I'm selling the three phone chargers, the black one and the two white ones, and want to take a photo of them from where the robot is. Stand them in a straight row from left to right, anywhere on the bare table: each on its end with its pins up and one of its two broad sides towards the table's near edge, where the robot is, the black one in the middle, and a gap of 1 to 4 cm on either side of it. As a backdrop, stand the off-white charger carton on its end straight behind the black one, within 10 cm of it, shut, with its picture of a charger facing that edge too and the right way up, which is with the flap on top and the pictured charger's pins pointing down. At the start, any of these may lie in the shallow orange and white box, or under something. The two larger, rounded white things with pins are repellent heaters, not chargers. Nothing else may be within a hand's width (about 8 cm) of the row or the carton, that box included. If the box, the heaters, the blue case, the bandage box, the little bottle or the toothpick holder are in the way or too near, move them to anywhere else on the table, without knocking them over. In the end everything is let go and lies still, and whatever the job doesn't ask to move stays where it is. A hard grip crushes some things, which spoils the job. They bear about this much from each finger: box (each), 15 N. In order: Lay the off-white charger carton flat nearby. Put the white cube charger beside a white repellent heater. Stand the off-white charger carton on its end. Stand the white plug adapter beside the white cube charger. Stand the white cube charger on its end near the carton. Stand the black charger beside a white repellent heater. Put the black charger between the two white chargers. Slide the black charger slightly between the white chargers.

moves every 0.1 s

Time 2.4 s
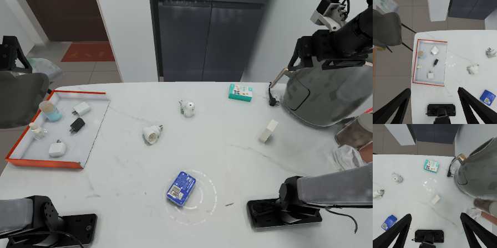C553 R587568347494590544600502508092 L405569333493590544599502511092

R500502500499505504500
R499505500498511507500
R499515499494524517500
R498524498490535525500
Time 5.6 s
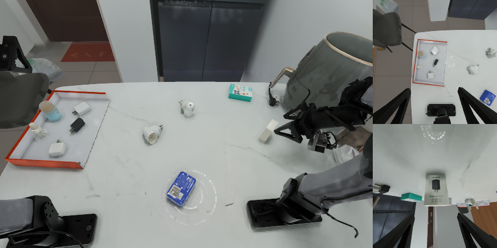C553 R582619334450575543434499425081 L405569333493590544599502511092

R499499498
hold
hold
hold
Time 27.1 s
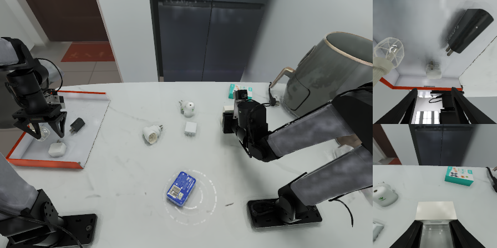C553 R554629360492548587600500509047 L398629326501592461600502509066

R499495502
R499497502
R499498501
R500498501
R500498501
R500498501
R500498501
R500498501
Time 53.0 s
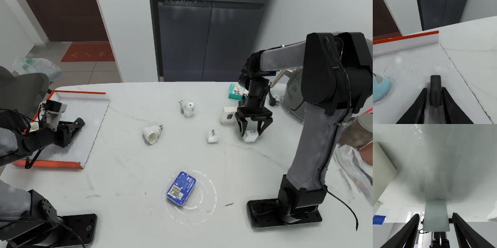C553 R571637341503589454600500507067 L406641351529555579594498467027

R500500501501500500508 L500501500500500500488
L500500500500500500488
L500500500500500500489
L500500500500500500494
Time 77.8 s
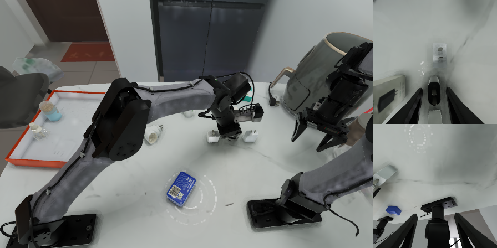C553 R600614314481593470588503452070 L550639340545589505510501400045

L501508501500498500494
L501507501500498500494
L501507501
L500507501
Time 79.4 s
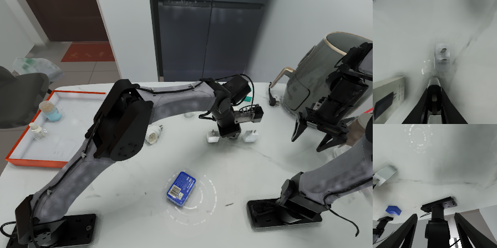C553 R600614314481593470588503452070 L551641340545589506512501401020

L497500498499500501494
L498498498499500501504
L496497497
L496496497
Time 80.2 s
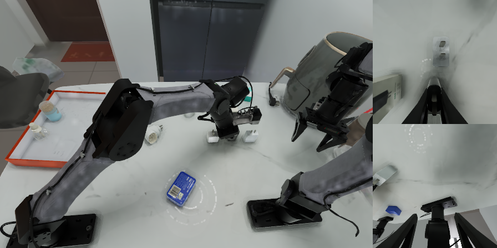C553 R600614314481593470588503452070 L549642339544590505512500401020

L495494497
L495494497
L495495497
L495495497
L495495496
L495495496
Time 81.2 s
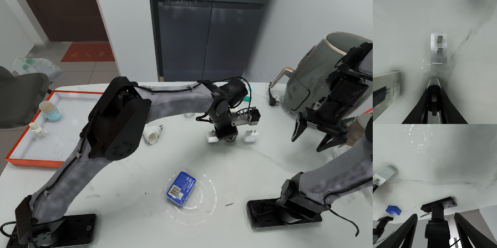C553 R600614314481593470588503452070 L548642339543590505512500401020

L500495500
L501495500
L501495501
L501495501
L501495501
L501495500
L501495500
L501496500
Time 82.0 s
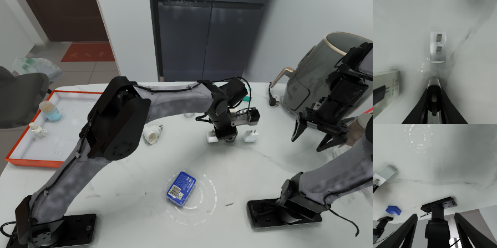C553 R600614314481593470588503452070 L548642338543590505512500401020

L502496501
L502496501
L502496501
L503496501
L503496501
L503496501
L502496501
L502496501
L502496501
L502497501
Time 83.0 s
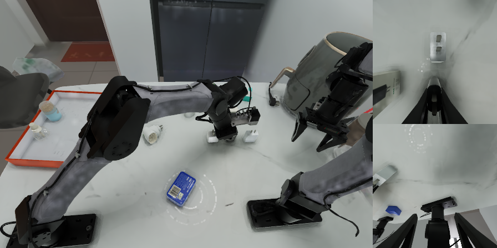C553 R600614314481593470588503452070 L548642338543590505512500401020

L502498500
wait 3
L501500500
L501501500
hold
L501502501
L501502501501500500530
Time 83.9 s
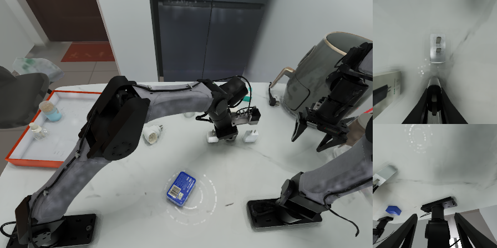C553 R600614314481593470588503452070 L548641338544590505512500401026

L501502501501500500530
L500502501501500500519
L500502501
L500502501
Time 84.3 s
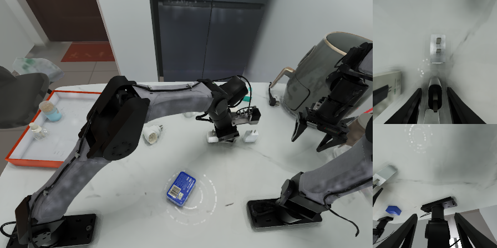C553 R600614314481593470588503452070 L548641338544590505512500401050

L500503501
L498501500
L497500499
L495494498
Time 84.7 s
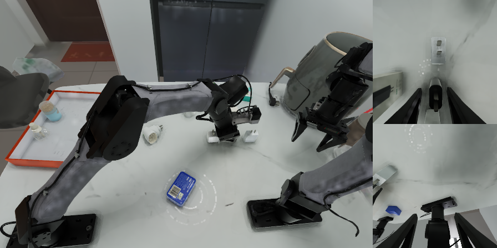C553 R600614314481593470588503452070 L549640339545589506512501401050

L493488497
L491485497
L488485496498500503500
L483476496498499503500
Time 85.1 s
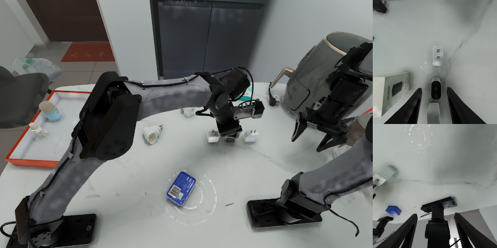C553 R600614314481593470588503452070 L549633339547588508512502401050

L479465496499498501500
L463446496500496500511
L445434496500493500511
L430447498499490502515
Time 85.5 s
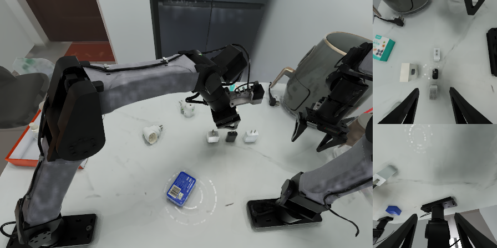C553 R600614314481593470588503452070 L540612338552585513515506401062

L425465501498488503510
L428502499494488507505
L434528499492489510500
L451541498490491511500
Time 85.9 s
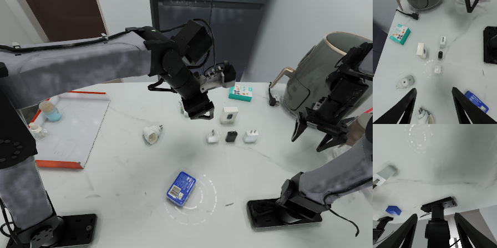C553 R600614314481593470588503452070 L519605338549586517525505403069

L467540499491494510500
L483527500494496506500
L489518500496497504500
L491514501497497504500
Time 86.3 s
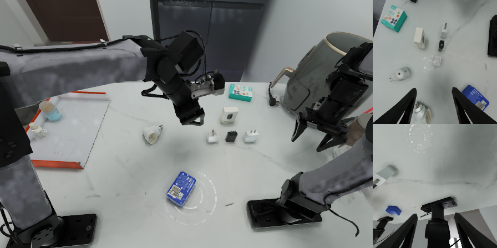C553 R600614314481593470588503452070 L514610337545588514527502404069

L493512502498497503500
L493511502498497503500
L493511502498497503500
L494509503498498503500
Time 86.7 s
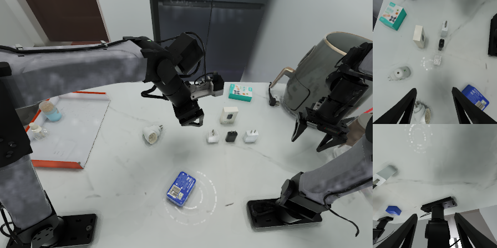C553 R600614314481593470588503452070 L514611337544589514528501404069

L495507503499498502500
L497507502
L498507500
L499505500
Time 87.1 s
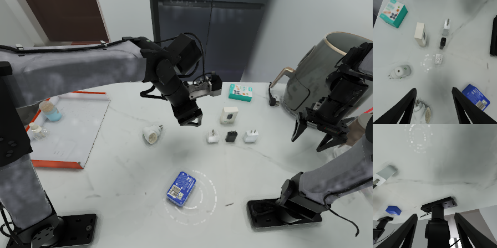C553 R600614314481593470588503452070 L513612338543589514529501404069

L500504500
L500503500
L500503500
L500503499
L500503499
L500503499
L500503500
L501502500
L501502500
L501503500
L501502500
L501502500
hold
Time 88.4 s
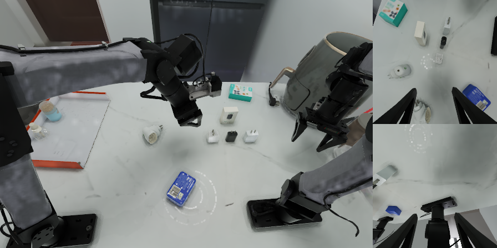C553 R600614314481593470588503452070 L512613338542590514529501404069

hold
hold
hold
hold
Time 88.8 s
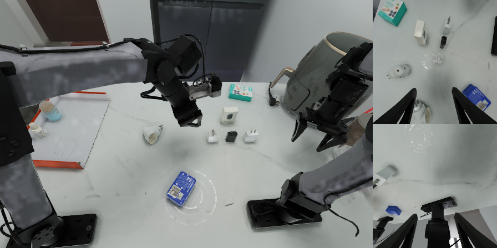C553 R600614314481593470588503452070 L512613338542590514529501404069

hold
hold
hold
hold
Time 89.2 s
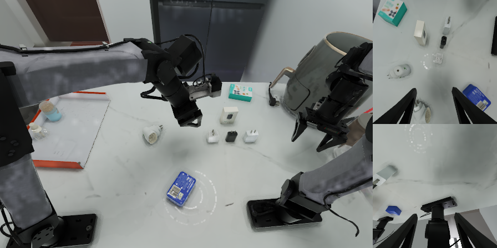C553 R600614314481593470588503452070 L512613338542590514529501404069

hold
hold
hold
hold
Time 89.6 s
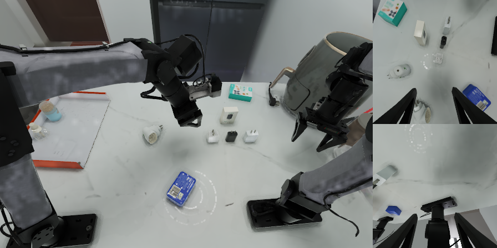C553 R600614314481593470588503452070 L512613338542590514529501404069

done
